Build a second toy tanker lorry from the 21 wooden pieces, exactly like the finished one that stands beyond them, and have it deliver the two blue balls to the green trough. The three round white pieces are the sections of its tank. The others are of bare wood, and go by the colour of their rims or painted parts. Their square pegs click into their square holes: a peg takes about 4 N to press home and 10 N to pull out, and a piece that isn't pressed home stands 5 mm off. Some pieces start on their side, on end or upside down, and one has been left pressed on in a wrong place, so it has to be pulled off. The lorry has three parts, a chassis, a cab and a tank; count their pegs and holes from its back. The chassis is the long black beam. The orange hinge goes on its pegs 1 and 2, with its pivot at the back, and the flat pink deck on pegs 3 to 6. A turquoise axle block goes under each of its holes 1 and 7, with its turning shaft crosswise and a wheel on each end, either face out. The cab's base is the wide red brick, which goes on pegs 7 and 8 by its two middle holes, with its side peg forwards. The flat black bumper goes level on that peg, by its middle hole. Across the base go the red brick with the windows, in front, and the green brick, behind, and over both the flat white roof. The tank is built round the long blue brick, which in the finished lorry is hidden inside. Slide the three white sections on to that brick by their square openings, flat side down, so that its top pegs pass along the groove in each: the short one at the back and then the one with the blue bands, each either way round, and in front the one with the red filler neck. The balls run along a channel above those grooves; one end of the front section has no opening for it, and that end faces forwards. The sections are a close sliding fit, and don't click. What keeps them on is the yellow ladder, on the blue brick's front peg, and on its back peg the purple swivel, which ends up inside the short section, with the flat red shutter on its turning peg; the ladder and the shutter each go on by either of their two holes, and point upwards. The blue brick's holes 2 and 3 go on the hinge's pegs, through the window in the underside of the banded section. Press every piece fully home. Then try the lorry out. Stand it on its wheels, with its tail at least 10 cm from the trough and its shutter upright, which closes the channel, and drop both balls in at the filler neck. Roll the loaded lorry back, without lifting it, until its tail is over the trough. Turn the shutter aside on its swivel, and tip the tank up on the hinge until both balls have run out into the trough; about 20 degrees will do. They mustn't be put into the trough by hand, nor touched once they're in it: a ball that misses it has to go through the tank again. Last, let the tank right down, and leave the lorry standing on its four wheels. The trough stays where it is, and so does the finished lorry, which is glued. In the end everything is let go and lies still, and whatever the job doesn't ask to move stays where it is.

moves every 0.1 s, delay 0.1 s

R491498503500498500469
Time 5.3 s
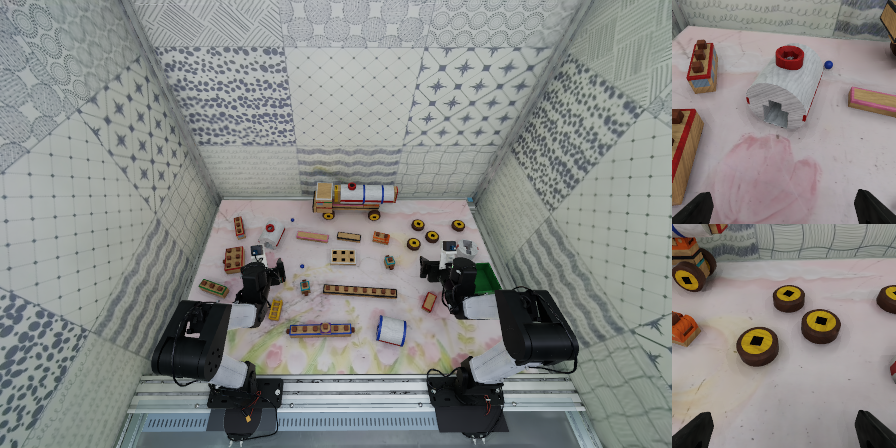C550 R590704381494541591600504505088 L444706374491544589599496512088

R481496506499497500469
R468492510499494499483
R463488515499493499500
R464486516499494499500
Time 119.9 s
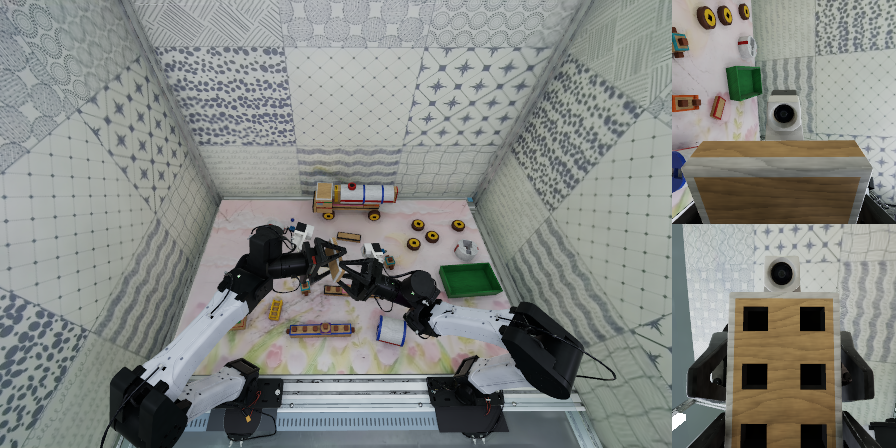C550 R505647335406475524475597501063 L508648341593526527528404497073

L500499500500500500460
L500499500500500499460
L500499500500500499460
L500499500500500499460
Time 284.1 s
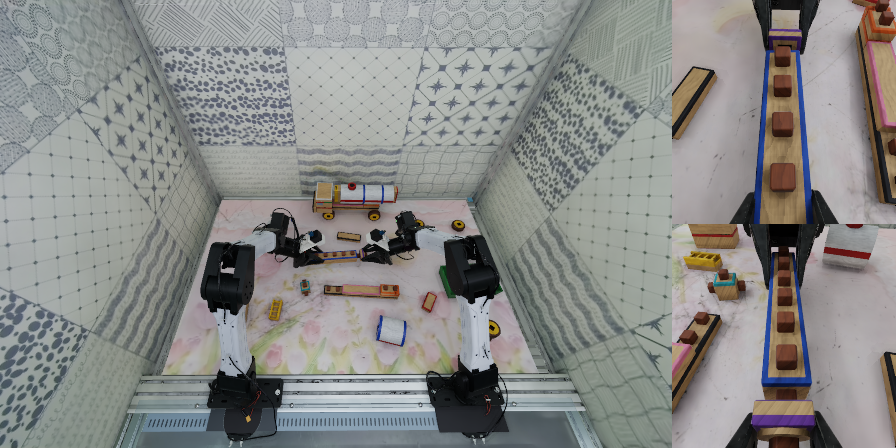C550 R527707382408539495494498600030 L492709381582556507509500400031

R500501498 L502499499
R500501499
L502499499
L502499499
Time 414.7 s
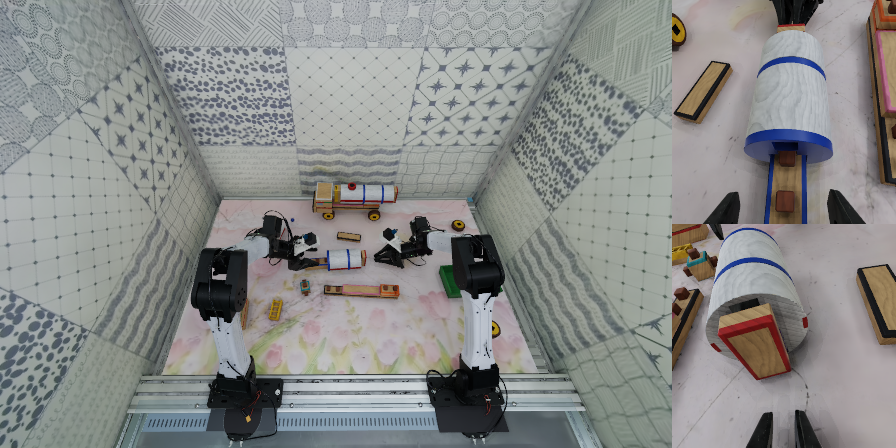C550 R539716385410543501509517598013 L487707380581557516514508401054

R488501495512488503500
R489499495509491503500
R488498497508491503500
R489498498505493503500
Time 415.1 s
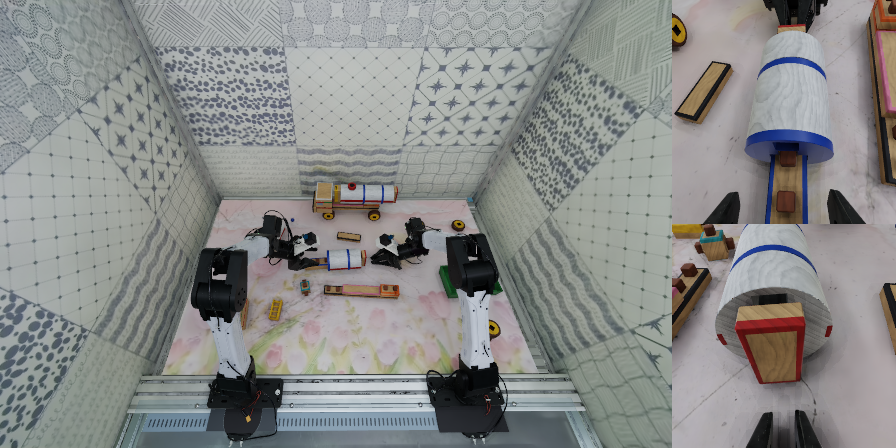C550 R537718384410543496497504600013 L487707380581557516514508401054

R489498498503495502500
R489498497500497502500
R488497497
R490497498
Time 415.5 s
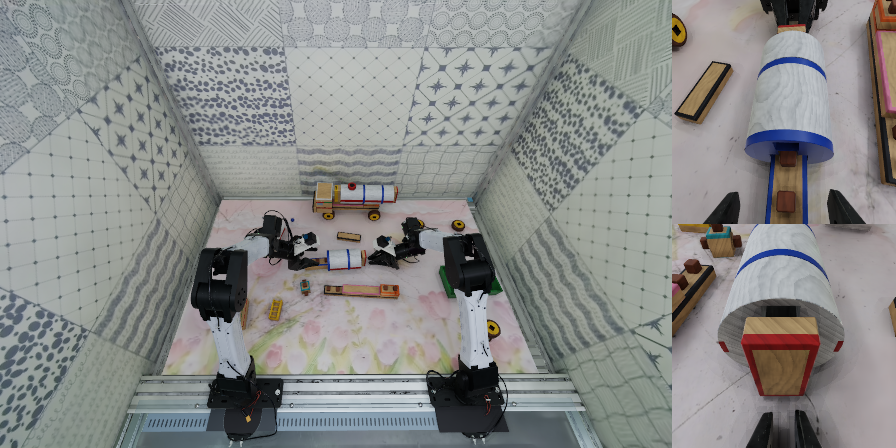C550 R534718383410543494493499600013 L487707380581557516514508401054

R493497499
R496498500
R497498500
R497498499
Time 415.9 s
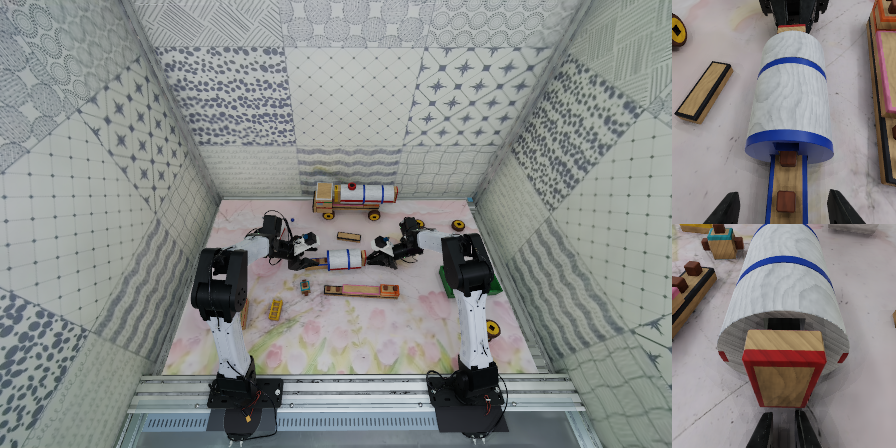C550 R533718383410543494492498600013 L487707380581557516514509401054

R497498499498501502500
R497498499
R498498498
R498498498
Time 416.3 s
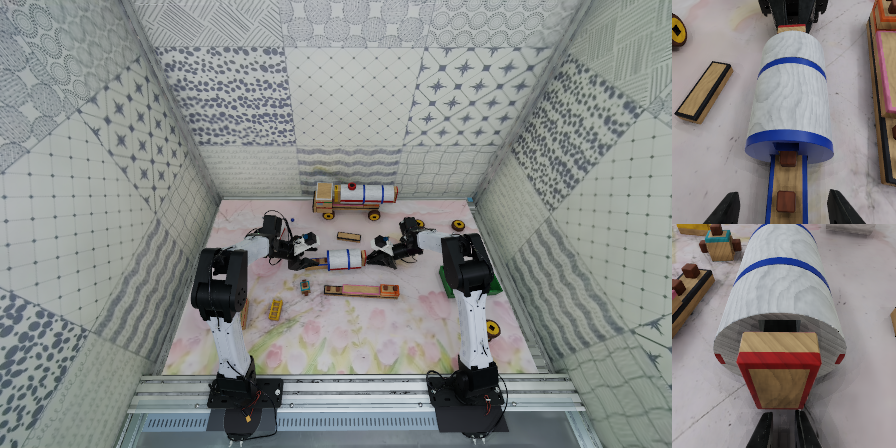C550 R532718384410542494493499600013 L487707380581557516514509401054

R499499498
hold
hold
hold
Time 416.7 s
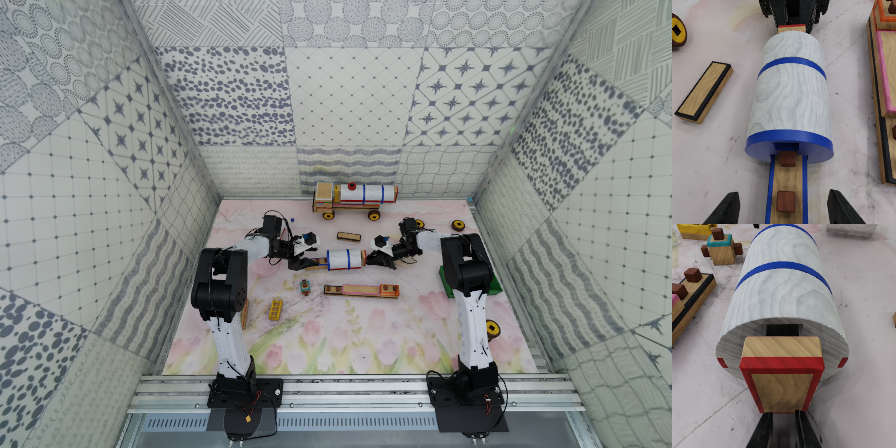C550 R532718383409541493493500600013 L487707380581557516514508401054

hold
hold
L492496503499497500532
L484492507499494500532
L473485512498488500517
